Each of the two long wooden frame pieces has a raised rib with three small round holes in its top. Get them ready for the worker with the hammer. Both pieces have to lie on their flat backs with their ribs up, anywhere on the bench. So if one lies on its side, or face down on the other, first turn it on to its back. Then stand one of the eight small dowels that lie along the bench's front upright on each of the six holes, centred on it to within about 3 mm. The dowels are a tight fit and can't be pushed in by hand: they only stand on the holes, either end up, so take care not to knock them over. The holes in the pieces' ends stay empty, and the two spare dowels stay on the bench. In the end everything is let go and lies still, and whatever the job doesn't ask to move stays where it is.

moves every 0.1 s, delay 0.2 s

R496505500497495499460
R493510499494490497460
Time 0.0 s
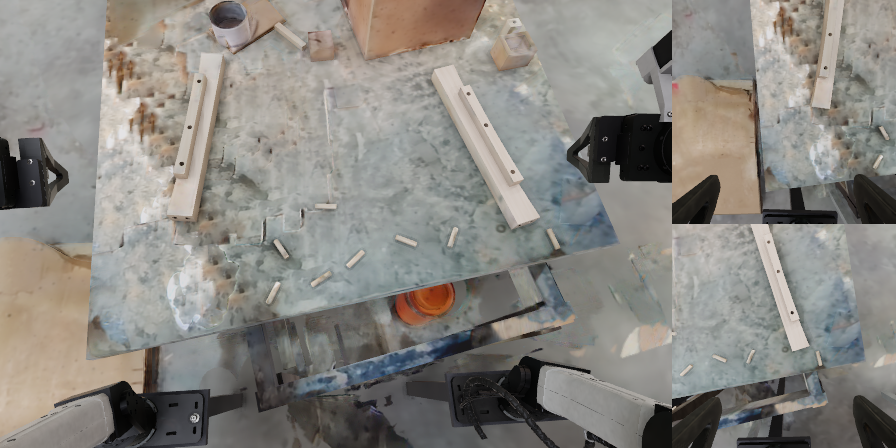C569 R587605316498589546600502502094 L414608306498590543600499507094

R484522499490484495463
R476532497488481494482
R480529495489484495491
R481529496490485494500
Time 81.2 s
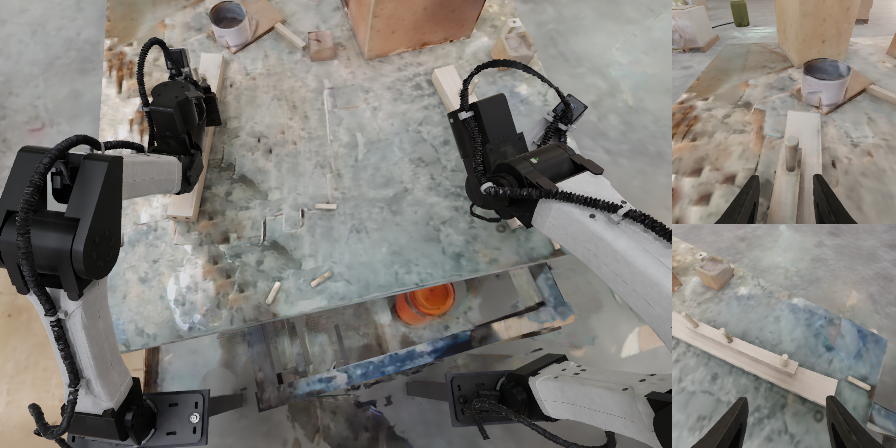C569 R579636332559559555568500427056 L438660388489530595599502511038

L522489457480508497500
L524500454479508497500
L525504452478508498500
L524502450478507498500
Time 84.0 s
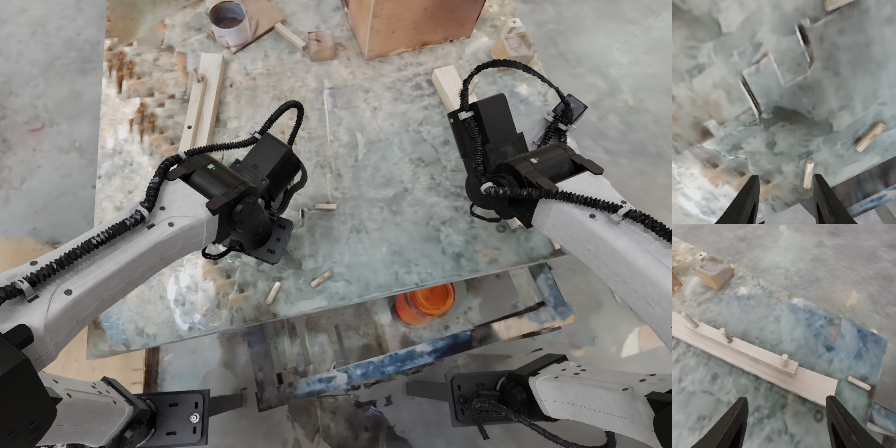C569 R579636332559559555568500427056 L478662303506599508593497463038

L500518465481504509500
L495516471483503510500
L494506478487501508500
L494496482491501506500
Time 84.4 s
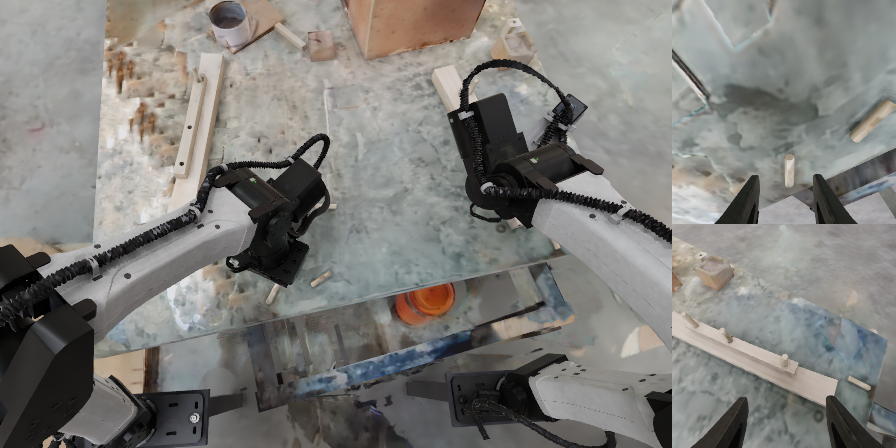C569 R579636332559559555568500427056 L481671294501600493591496458038

L494490485493500504500
L493490486494500504500
L493490486494500504500
L492490486494501505500
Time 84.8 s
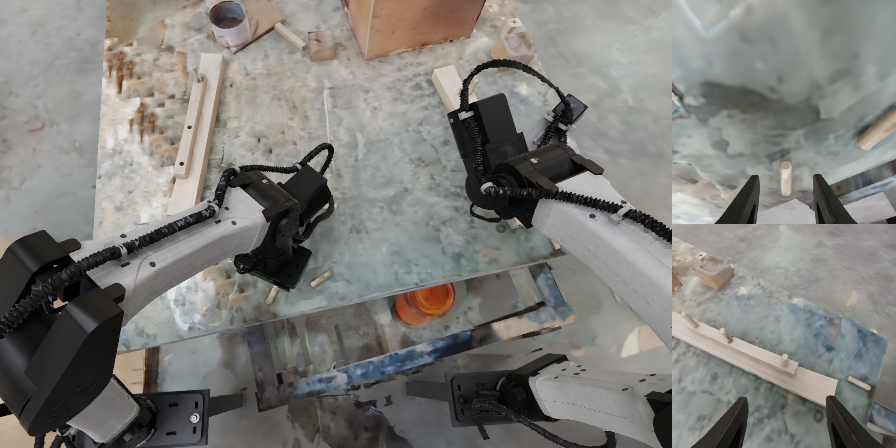C569 R579636332559559555568500427056 L482673293499599489590496457038

L492491486494501504500
L492499487493500506500
L492506489493500506500
L494507493494500505500
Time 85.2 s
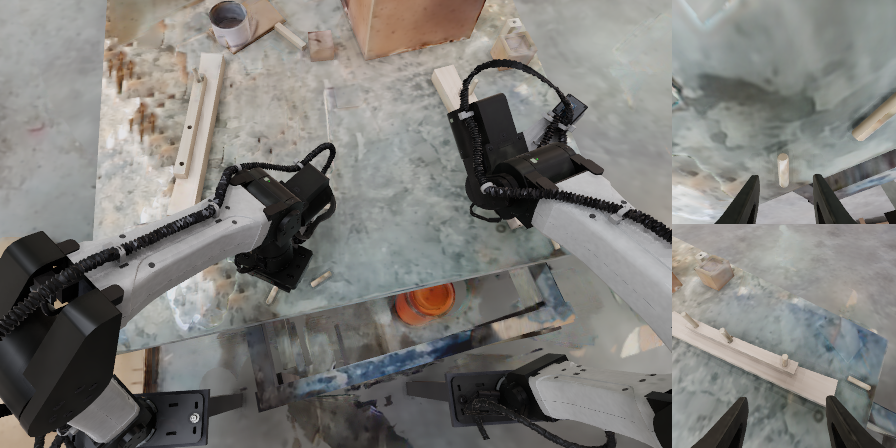C569 R579636332559559555568500427056 L482672292497599486590496457038

L495510494494500505500
L495510495495500505500
L496510495495500505500
L495510495495500505500
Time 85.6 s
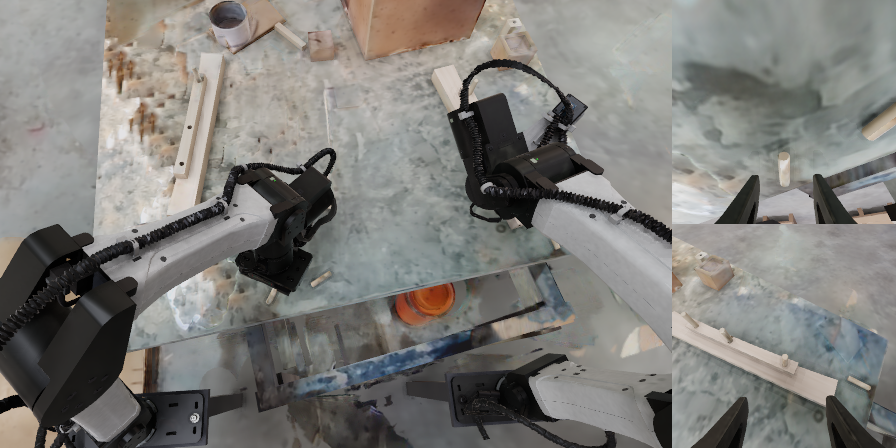C569 R579636332559559555568500427056 L481674290494598482590498457038

L495510496495500505500
L495508496496500504500
L495506496497500504500
L495503495497500503500
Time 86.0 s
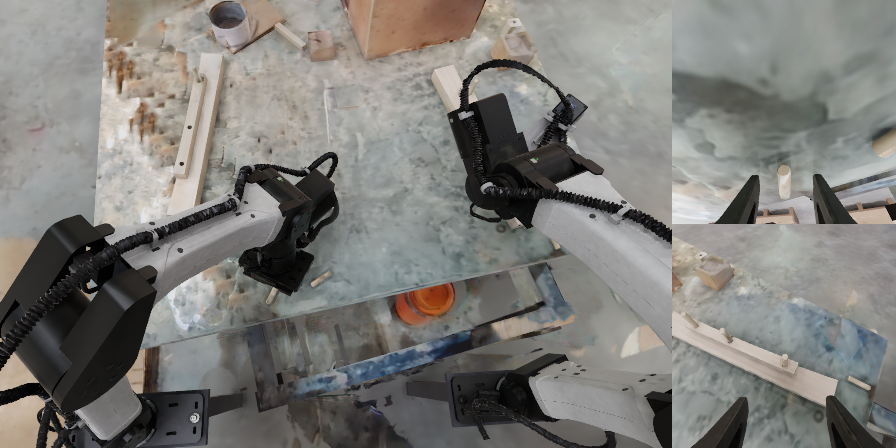C569 R579636332559559555568500427056 L481676290492598479590499457038

L495502496497500503500
L495502496497500503500
L495502496497500503500
L495502495498500503500
L496501497
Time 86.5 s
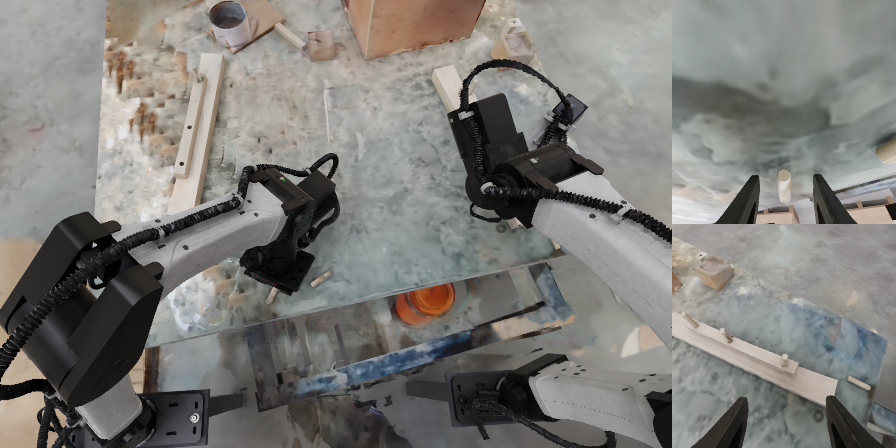C569 R579636332559559555568500427056 L481677290491597478590499457038

L497500498
L498500499
hold
hold
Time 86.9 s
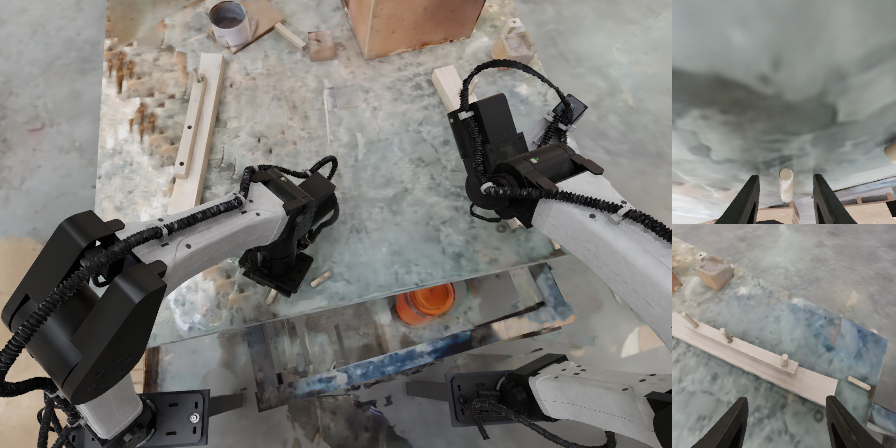C569 R579636332559559555568500427056 L480677289489597477590500457038

hold
hold
L500501500500500500470
L500501500500500500470
L500501500500499500485
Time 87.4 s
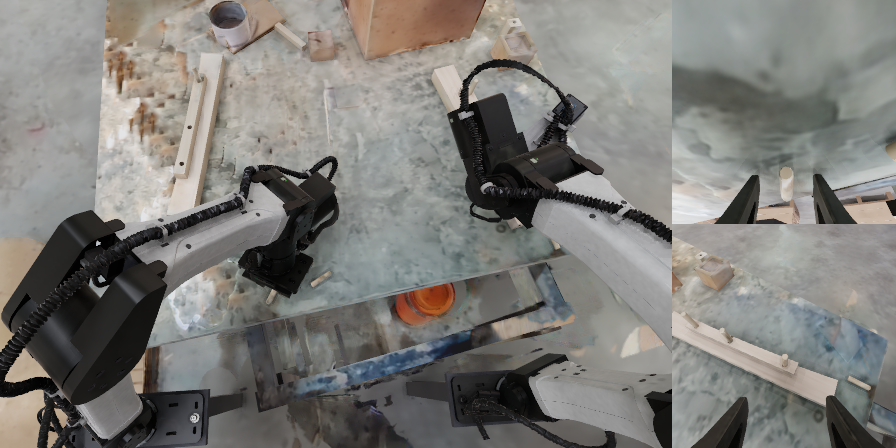C569 R579636332559559555568500427056 L480677289489597477590500457030

hold
hold
hold
L500491500
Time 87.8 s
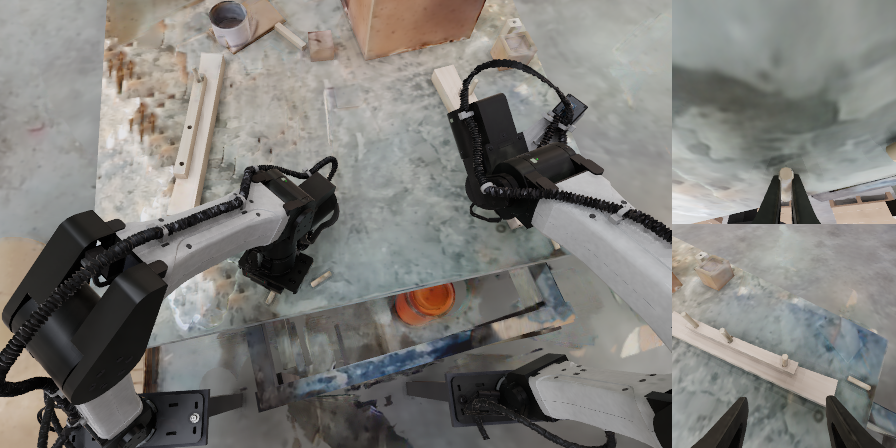C569 R579636332559559555568500427056 L480677289489597476590500457008

L500482500
L499465505505501497500
L497451510511502494500
L490438522518502490500
L485430533524503488500
L478431545527503487500
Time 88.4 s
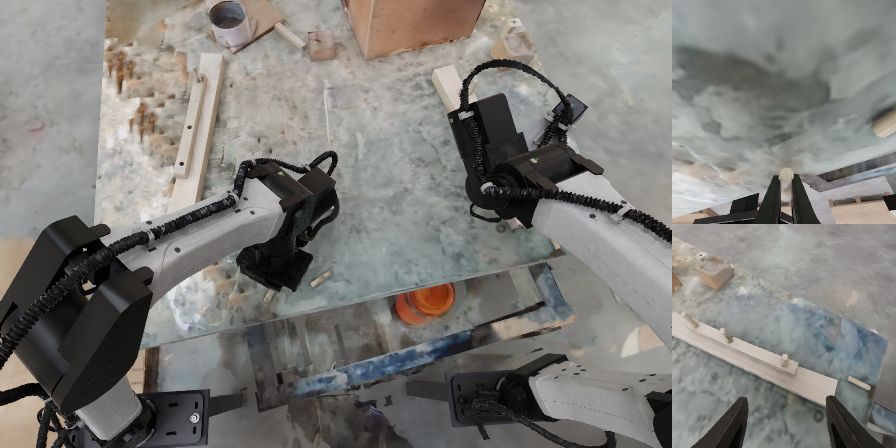C569 R579636332559559555568500427056 L480673289489597477591500457008

L474438550527504489500
L474455550526505490500
L477469550526507490500
L486479542523507491500
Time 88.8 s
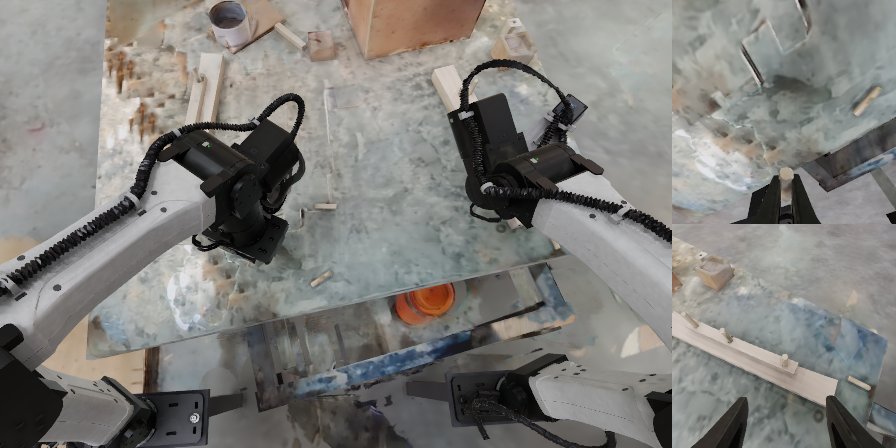C569 R579636332559559555568500427056 L473653301503600500591498458008

L488485544525507490500
L488487548527507489500
L491486545525506489500
L492481550528506488500
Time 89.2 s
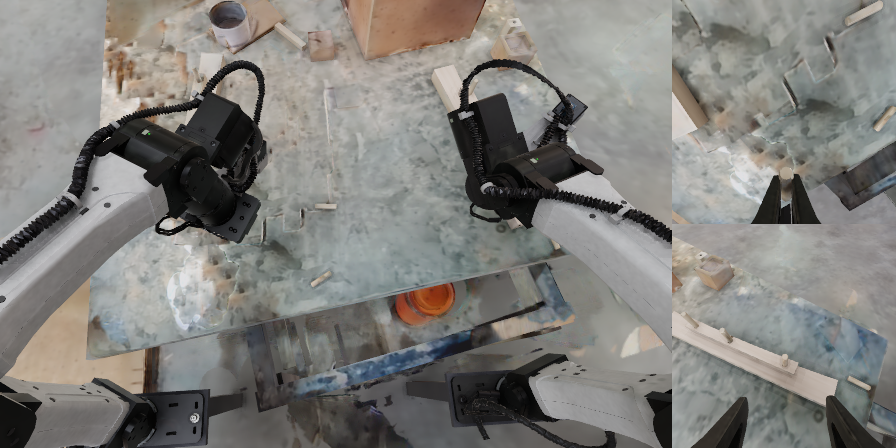C569 R579636332559559555568500427056 L466650310509599514590498456008

L494479553530507486500
L496479547528506487500
L494476551530506486500
L495473554532507486500
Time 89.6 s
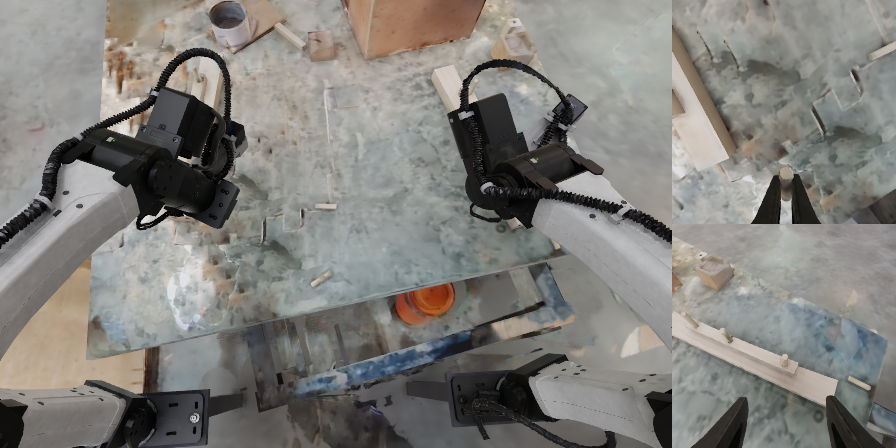C569 R579636332559559555568500427056 L460652318514595526589499455008

L497473548529507487500
L493470551531507487500
L493469554533507487500
L494472547530507489500
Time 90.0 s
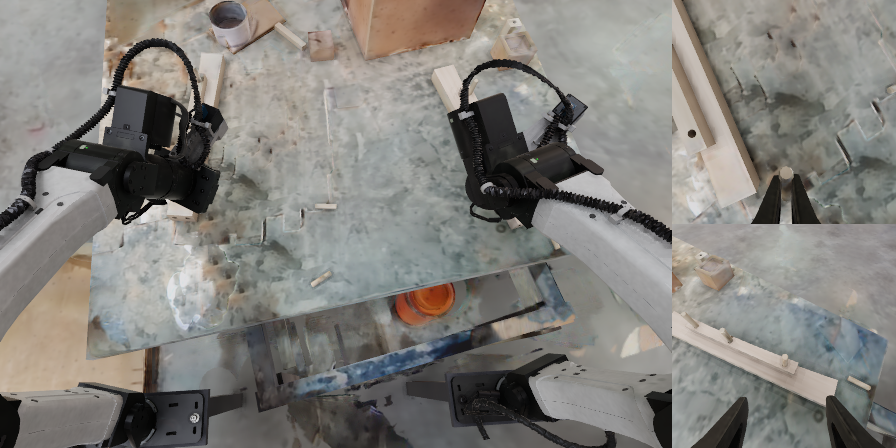C569 R579636332559559555568500427056 L455653330524588541589497454008

L493473550531507489500
L492475553531508488500
L493478547528507490500
L490476548529506490500
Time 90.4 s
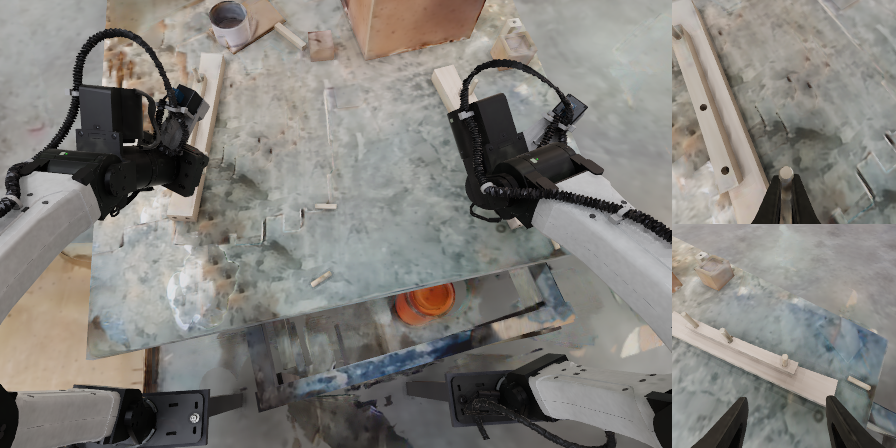C569 R579636332559559555568500427056 L450650340533576556588496453008

L491472549532507489500
L493471543530507490500
L489472542531506490500
L491468540532507490500
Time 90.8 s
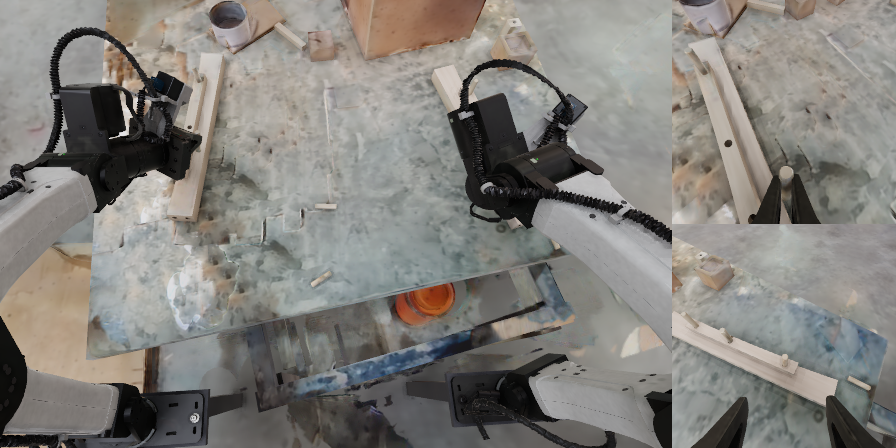C569 R579636332559559555568500427056 L446652350540565564587495451008

L492468536530506491500
L494468528529505491500
L496465523530505490500
L496471516527505493500
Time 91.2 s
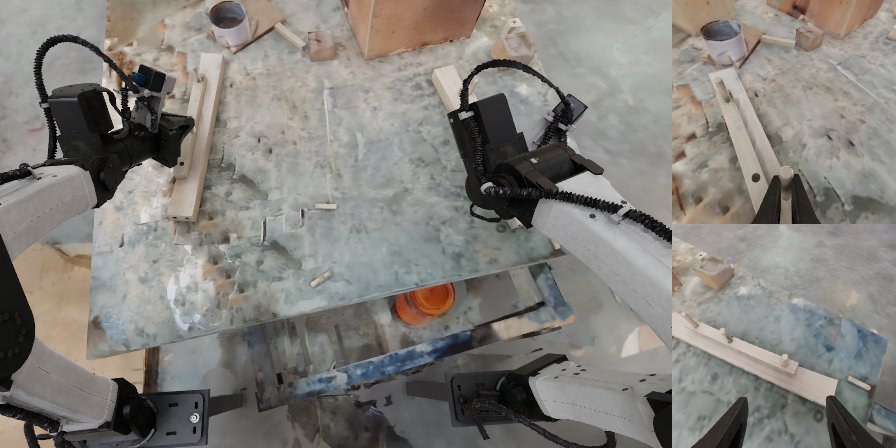C569 R579636332559559555568500427056 L442653360547551573586494449008

L494478511522504496500
L494480506518503498500
L495480505516503500500
L495482504514502500500
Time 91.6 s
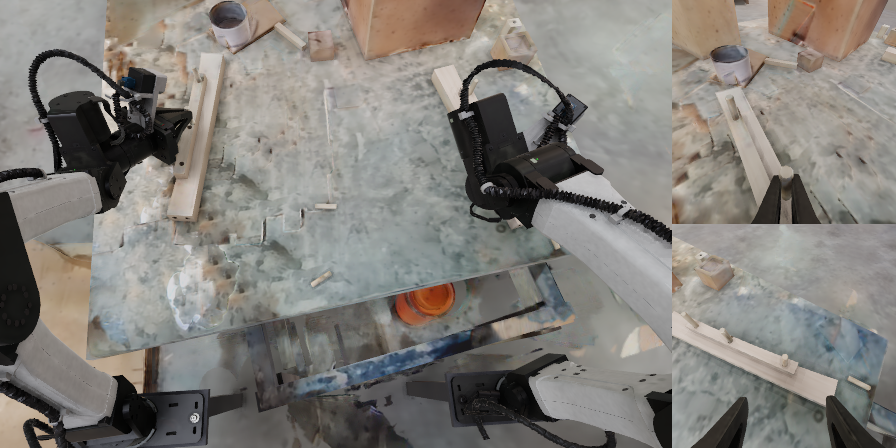C569 R579636332559559555568500427056 L440653364551536578585494447008

L495485503513502500500
L494488502512502501500
L494489502512502501500
L495487502512502501500
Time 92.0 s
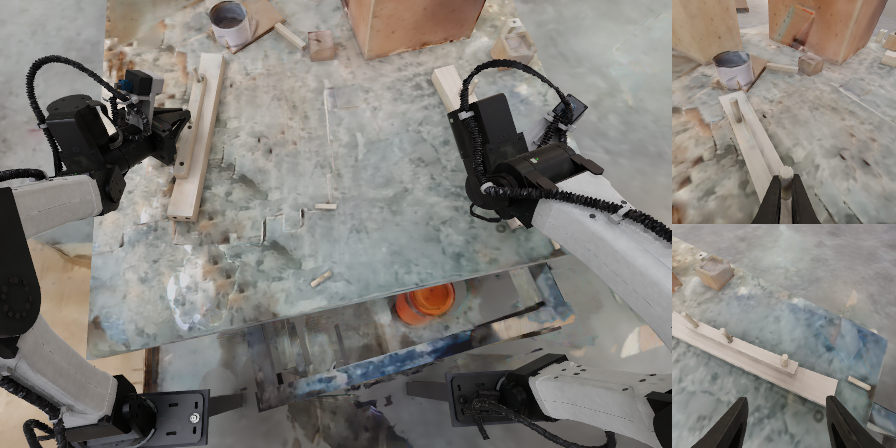C569 R579636332559559555568500427056 L439654364552534579584495447008

L496484502512502501500
L497482503512502501500
L497480503512502501500
L497481503512502501500
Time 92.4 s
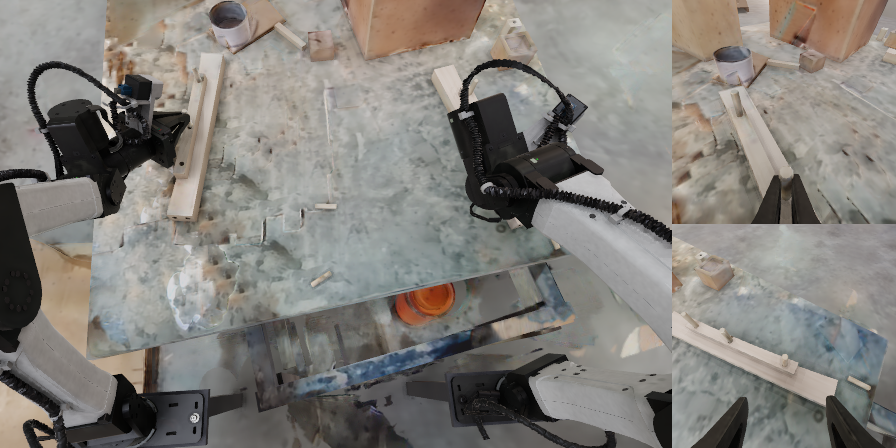C569 R579636332559559555568500427056 L438656364552533579584495447008

L497481503512502501500
L498483503511501501500
L499485503509501502500
L500487503507501502500
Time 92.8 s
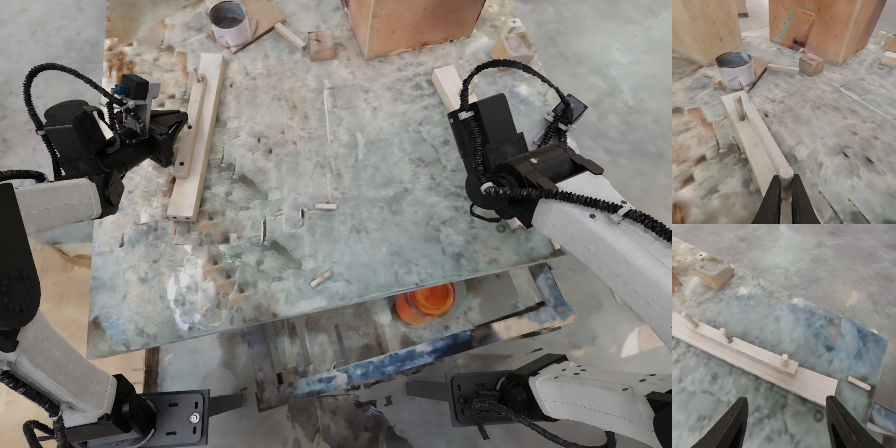C569 R579636332559559555568500427056 L438654364553531579584496446008

L500490503506501501500
L499492502504500501500
L499495502
hold
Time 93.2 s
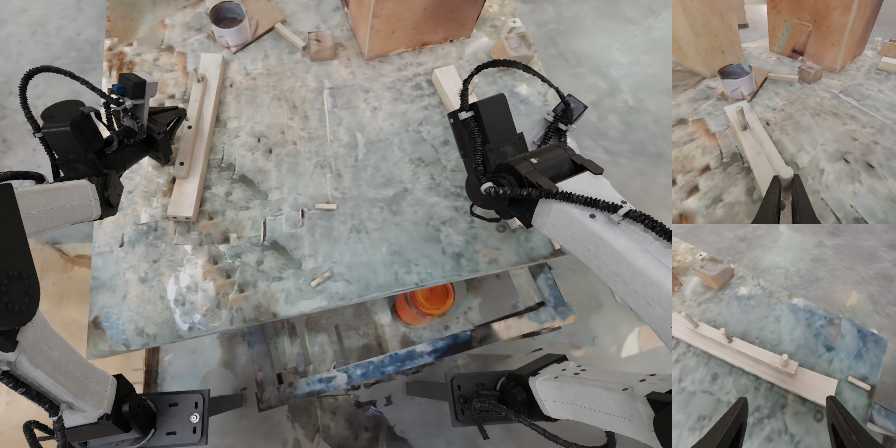C569 R579636332559559555568500427056 L438652365553527580583499445008

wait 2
L498505500
L496510499
L496515499
L497519498
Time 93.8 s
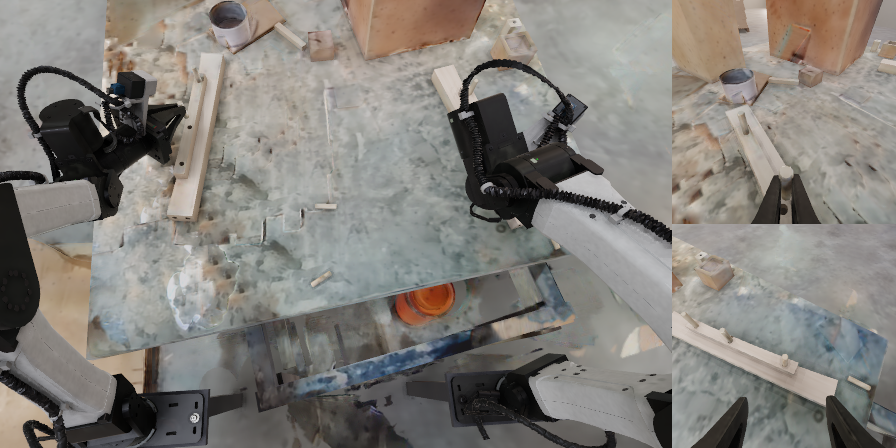C569 R579636332559559555568500427056 L438651365553525581583501445008

L500517499
L501513499
L501510500
L501510499
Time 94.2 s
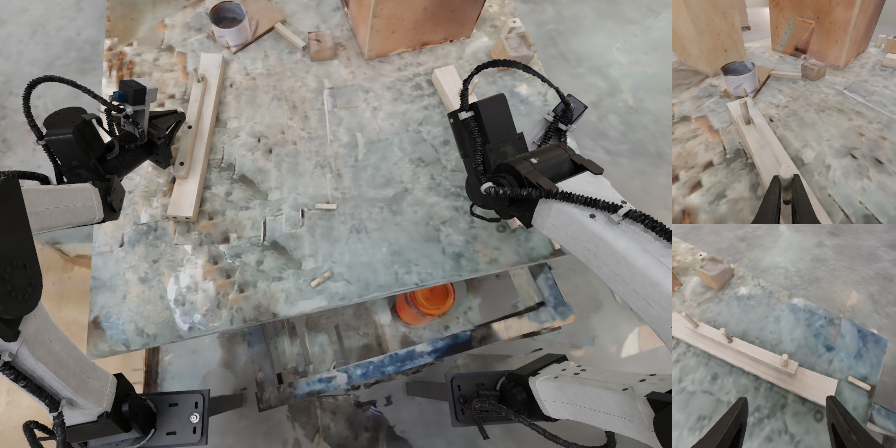C569 R579636332559559555568500427056 L436655365553526581584501445008

L501512499
L501513498
L501510499
L501508498
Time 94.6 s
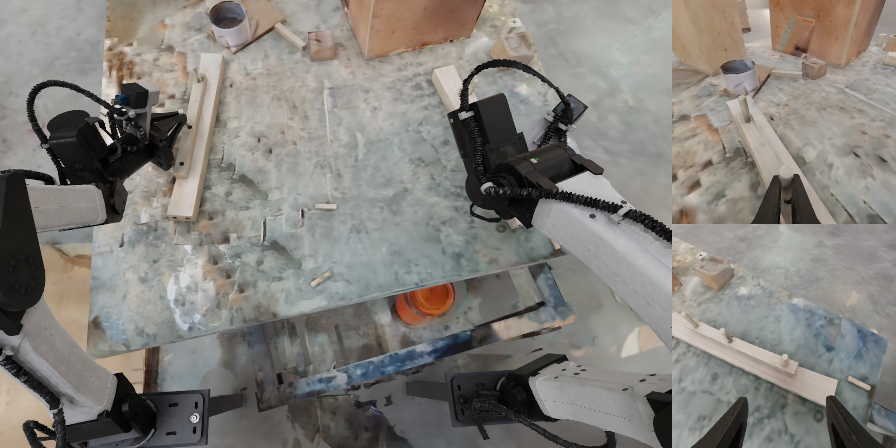C569 R579636332559559555568500427056 L436657365553525581584501445008

L501505499
L501504499
L501505498
L501505498
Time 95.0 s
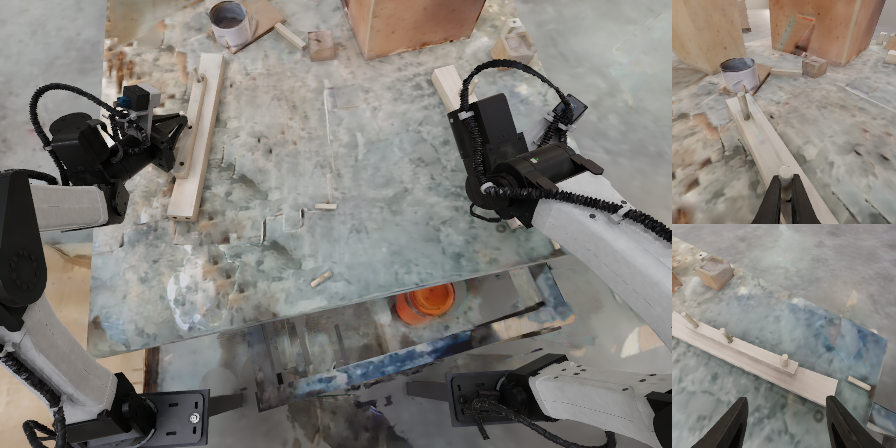C569 R579636332559559555568500427056 L436658365553525581584502445008

L501505498
L501504499
L501502499
hold
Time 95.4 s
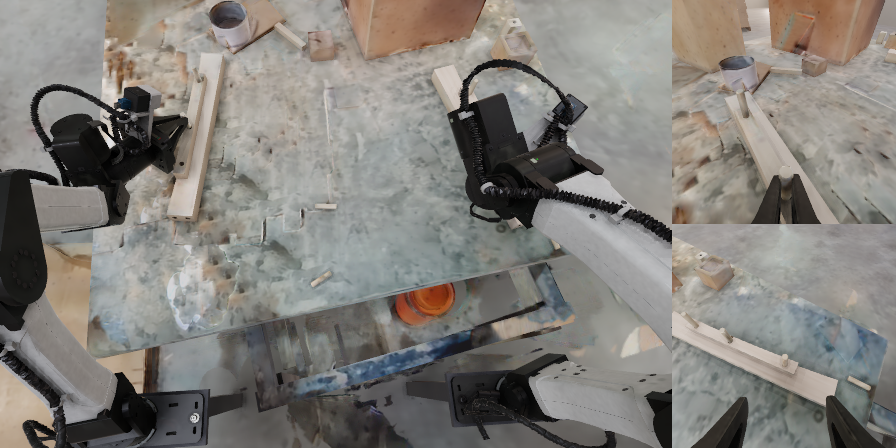C569 R579636332559559555568500427056 L436659365553526581584501445008

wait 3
L501501500500501500525
L501501500500501500525
L500501500500500500514
hold
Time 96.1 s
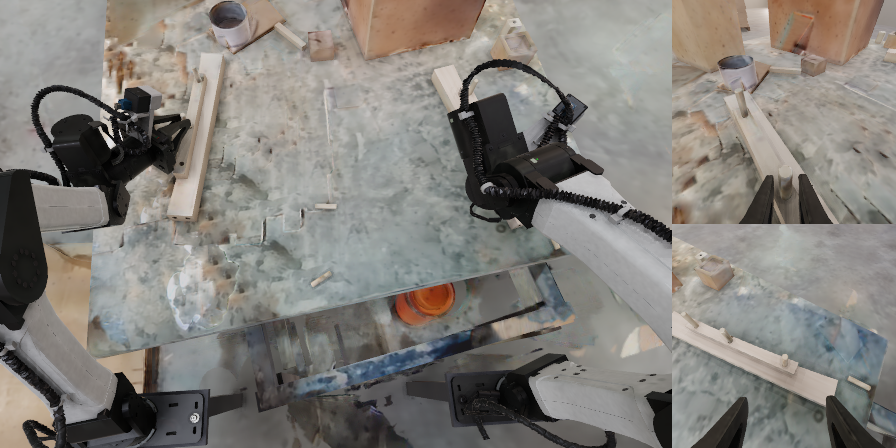C569 R579636332559559555568500427056 L437659365553526581583501445025

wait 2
L496490496500499500506
L493481492501499500506
L490477487500499501500
L490470483500500502500
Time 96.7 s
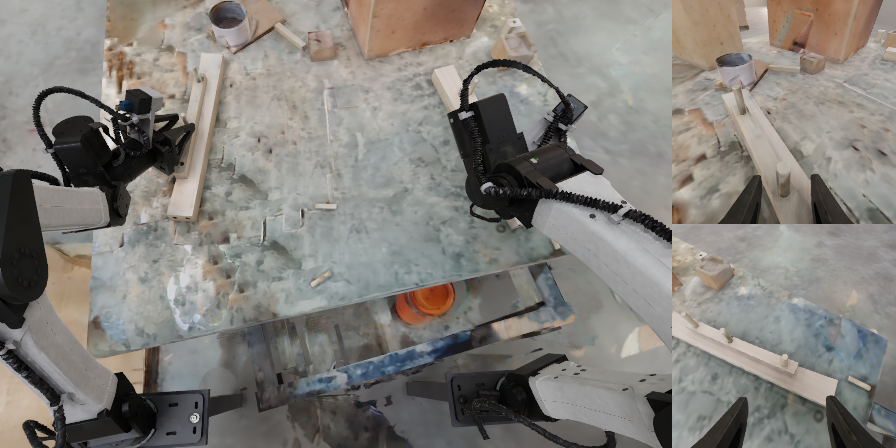C569 R579636332559559555568500427056 L437660364553526581583500445036

L502473480494503506500
L514483476487506510500
L526493470482507512500
L533499467481507512500
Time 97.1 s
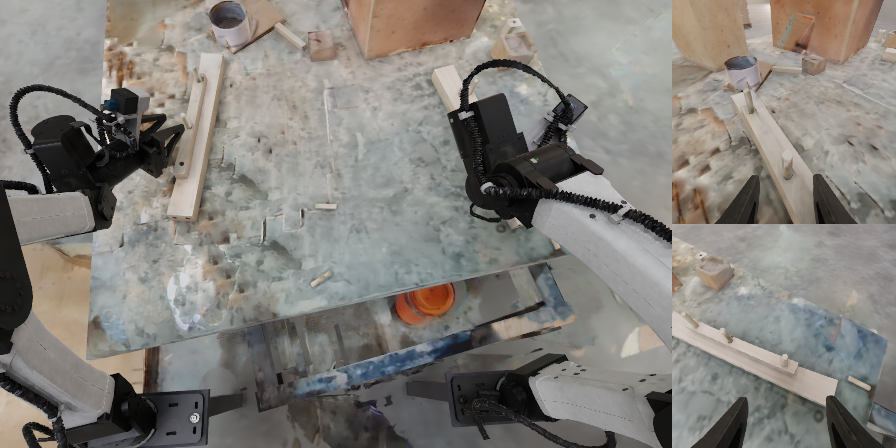C569 R579636332559559555568500427056 L434654360552529580584502445038

L533500468482505512500
L530499468484503513500
L527498468484502513500
L527497467485502514500
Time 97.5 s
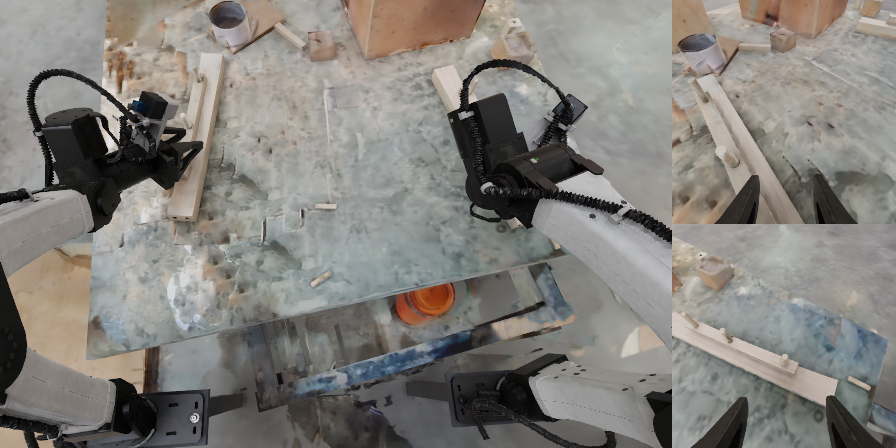C569 R579636332559559555568500427056 L445655350555546569578501437038

L527496466485502514500
L526494467486502515500
L525492468487501515500
L524491467487501515500
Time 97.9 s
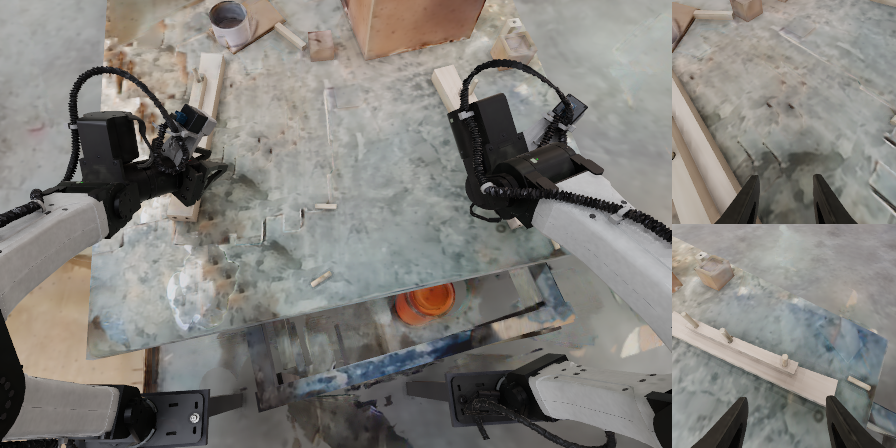C569 R579636332559559555568500427056 L456656340553562557574499432038

L524491466487501515500
L523491466487500515500
L522491465487499515500
L521490465487499515500
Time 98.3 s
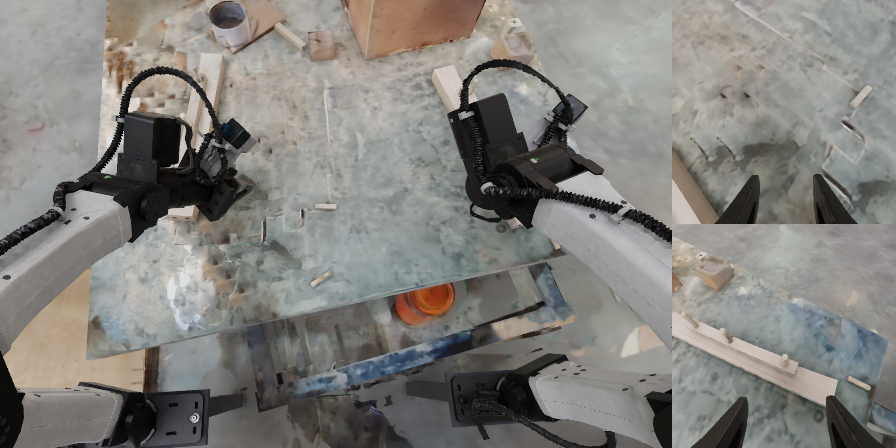C569 R579636332559559555568500427056 L468657331548575545568500427038

L520489465488498515500
L520490465488498515500
L519494463487498516500
L518498463486498517500
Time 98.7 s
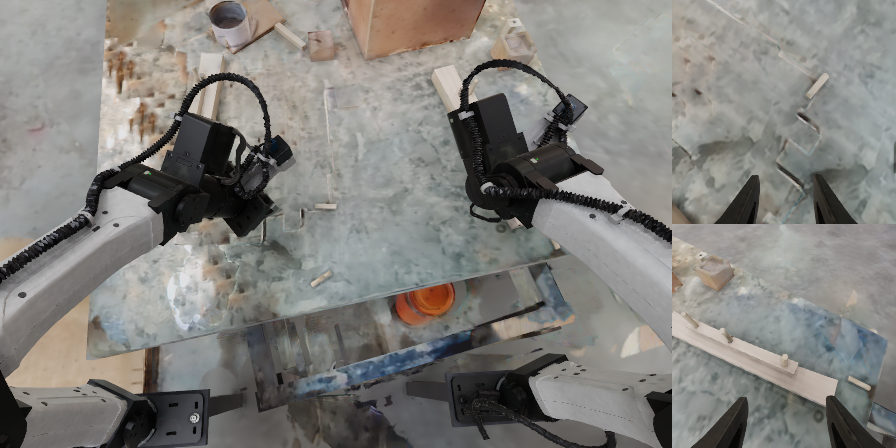C569 R579636332559559555568500427056 L479656321541585534563501422038

L517507464486498518500
L515513464486498519500
L514516464487498519500
L505509473490497516500
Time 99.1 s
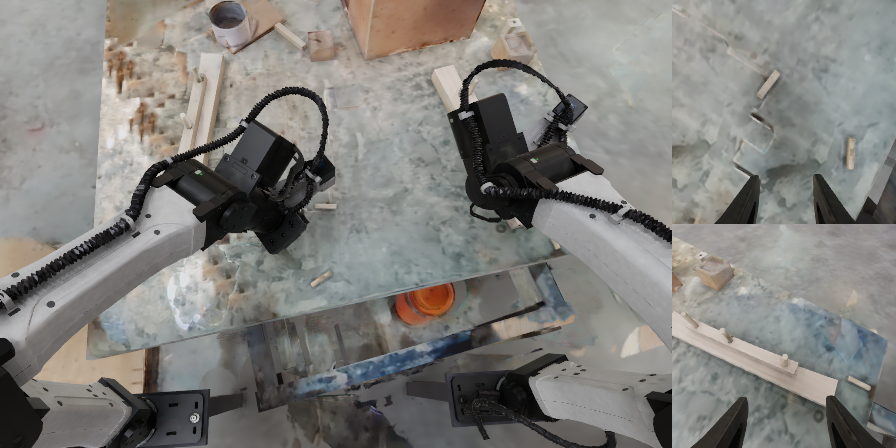C569 R579636332559559555568500427056 L489655312533591524559500419038

L505510475491497516500
L506512475491498517500
L510516474491499519500
L508520475490501519500
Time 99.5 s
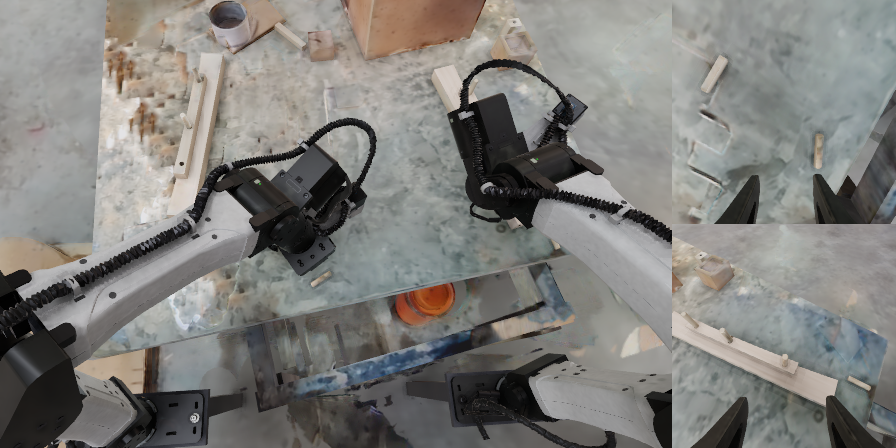C569 R579636332559559555568500427056 L498662303521597512556498417038

L499520480491500519500
L493516486493499518500
L489507490495499514500
L487498492497498511500
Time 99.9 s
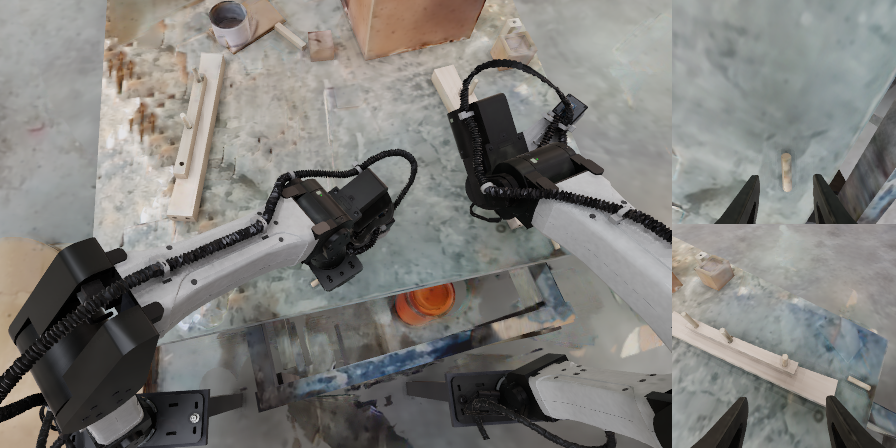C569 R579636332559559555568500427056 L505669297511599503553497415038

L487493493499498509500
L488492495499498508500
L489492495500499507500
L489492495500499507500
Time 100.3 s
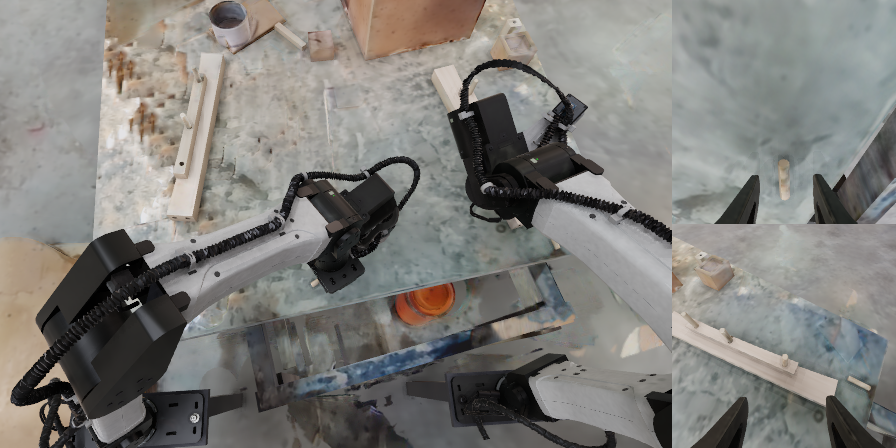C569 R579636332559559555568500427056 L504673296505600500553497415038

L489494495499499507500
L490501495498499507500
L491507496497499506500
L493510496497500505500
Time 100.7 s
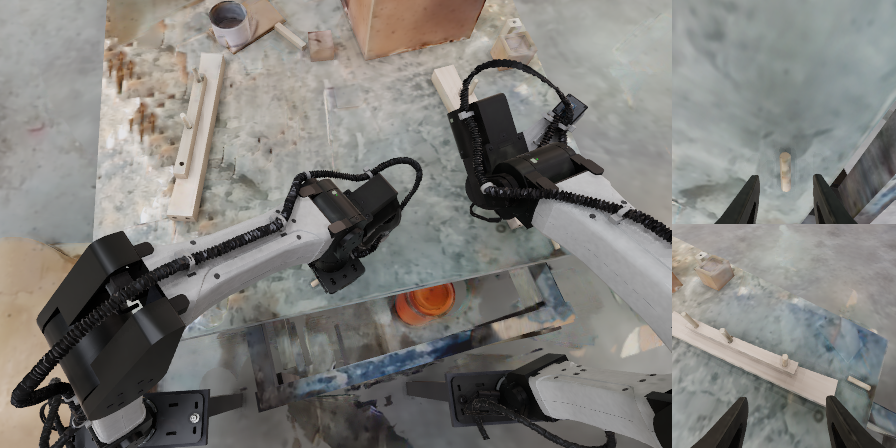C569 R579636332559559555568500427056 L504671296501600501554500416038

L495513496496500505500
L496512497496500504500
L497512497497500504500
L497512497497500504500
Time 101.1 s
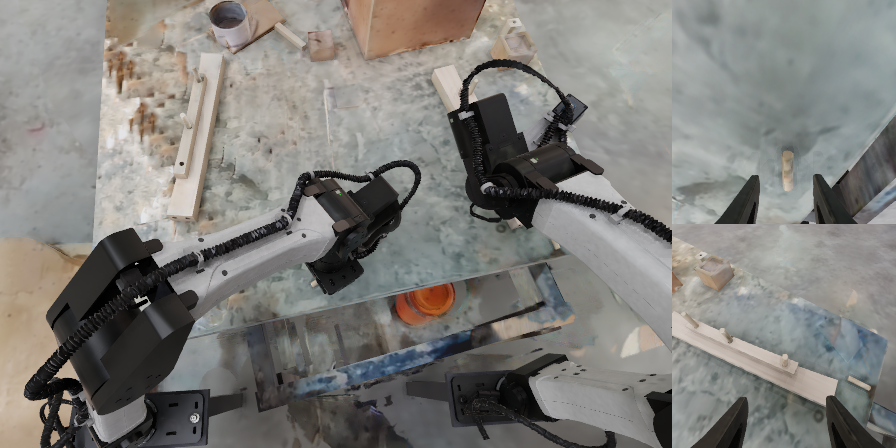C569 R579636332559559555568500427056 L502673295497600499554500416038

L497512497497500504500
L497510497497500503500
L497507497498500502500
L497504497
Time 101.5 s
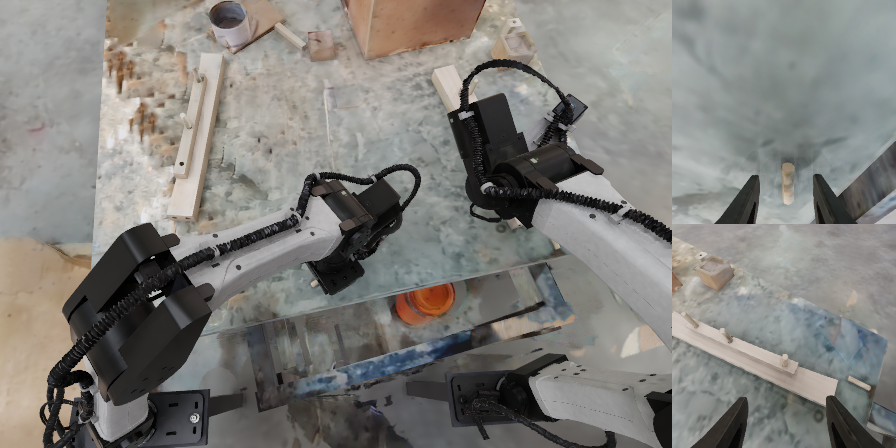C569 R579636332559559555568500427056 L502676295495600497555500416038

L497503497
L497503498
L497503497
L497503497
L497503497
L497503497
L497503498
L498503498
L498503497
L498502498
L498501498
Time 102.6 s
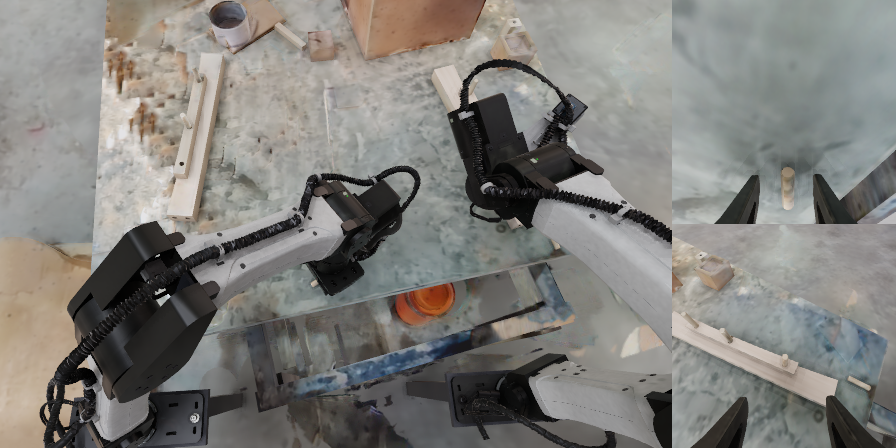C569 R579636332559559555568500427056 L502677295494600496555500416038

L498501498
L499501498
hold
hold
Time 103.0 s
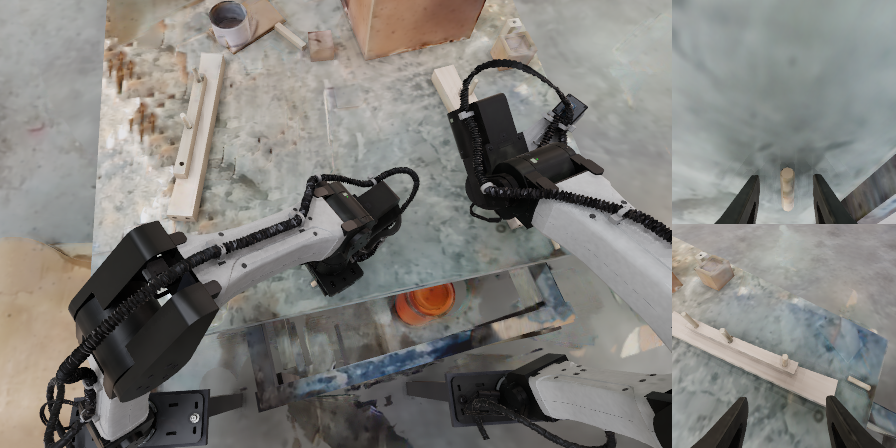C569 R579636332559559555568500427056 L502678295493600496555500416038

hold
L500499500499501500470
L500499500499501500470
L500499500500500500485
hold
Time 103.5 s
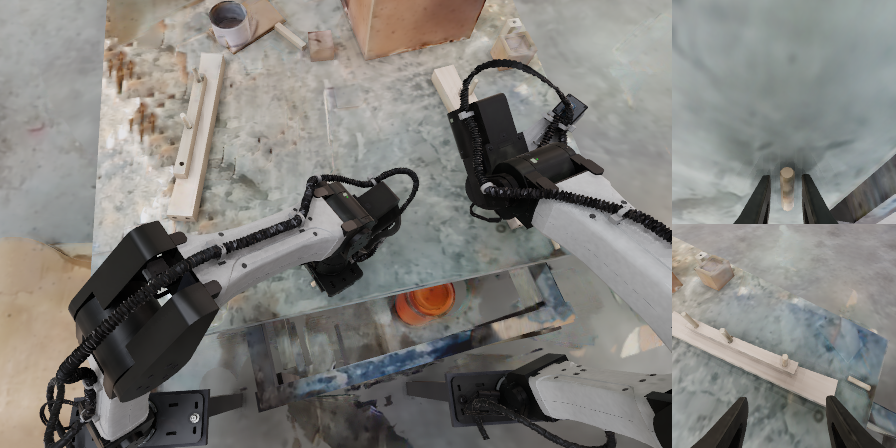C569 R579636332559559555568500427056 L501678295493600496555500416022

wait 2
L501491501
L500483501
L498466505504498495500
L497449509508497489500
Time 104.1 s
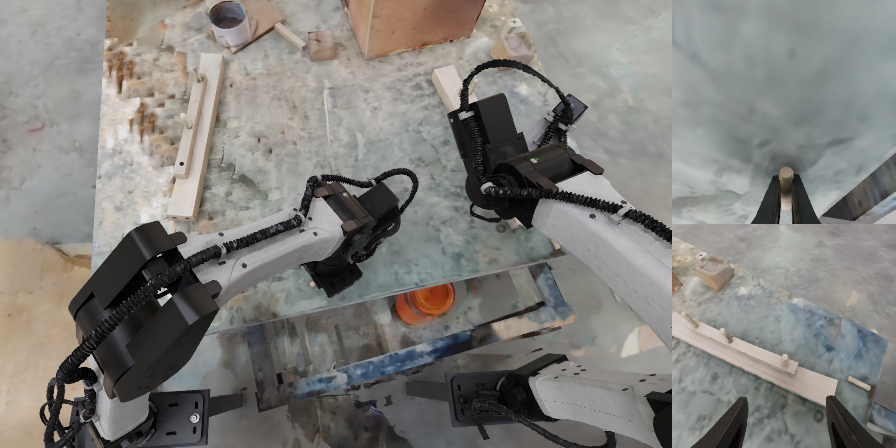C569 R579636332559559555568500427056 L501678294492600495555500416008

L490434519514495482500
L480425526517494477500
L471429533519493475500
L472437537519494474500
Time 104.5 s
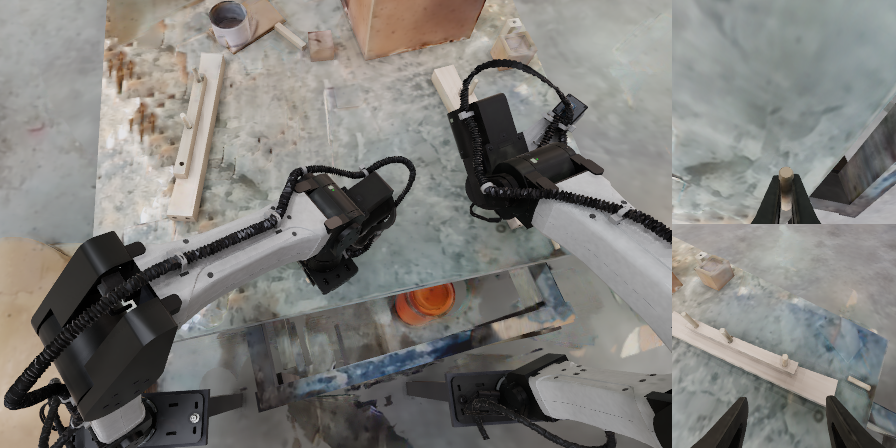C569 R579636332559559555568500427056 L500670295496600498556501417008

L477456537520496475500
L481468538521497475500
L492479531518500480500
L493480535520500479500
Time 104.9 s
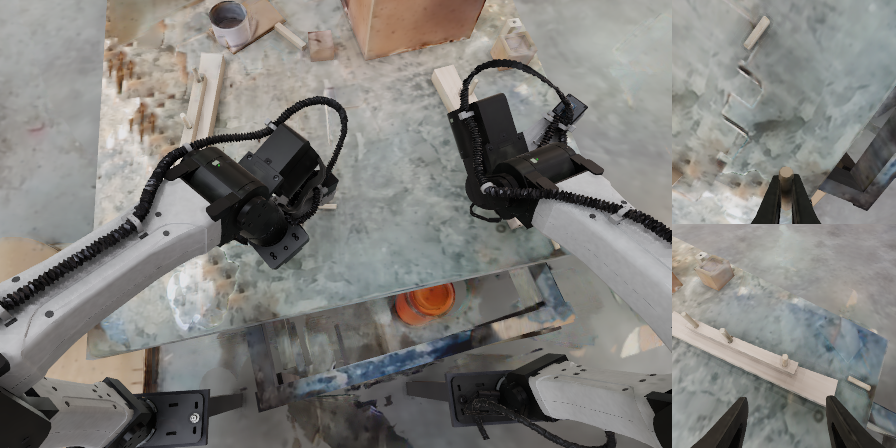C569 R579636332559559555568500427056 L485652303514598513565501424008

L492478540523500476500
L494477534521500479500
L492472539524499478500
L492469542527500477500
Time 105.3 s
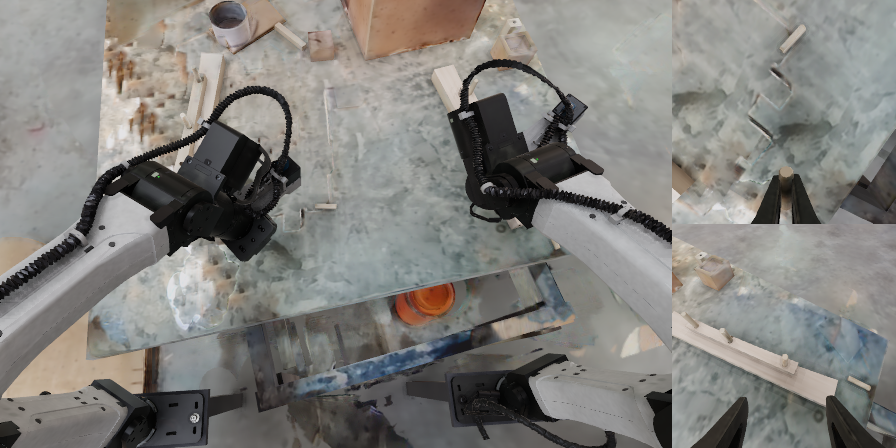C569 R579636332559559555568500427056 L475653309527593524569499428008

L494472535524500480500
L489469539527499480500
L489466543530500479500
L492467537527501482500
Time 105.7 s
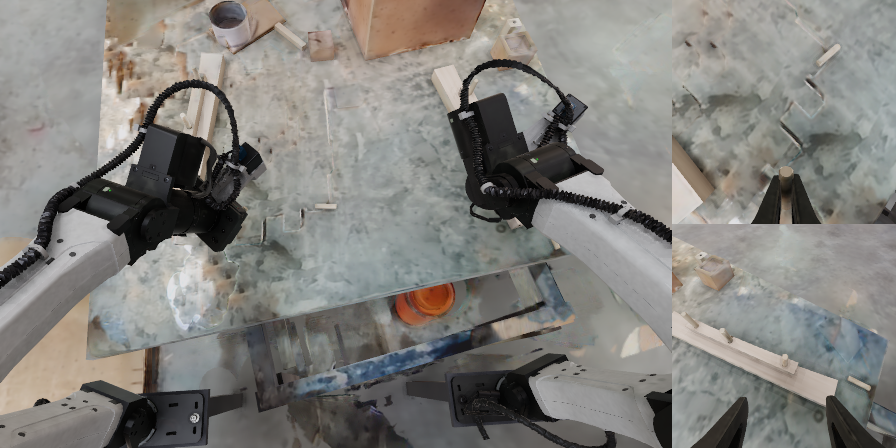C569 R579636332559559555568500427056 L468654316537586536573497432008

L487464540529500482500
L486461542532501481500
L489463536529501484500
L485462538531500484500
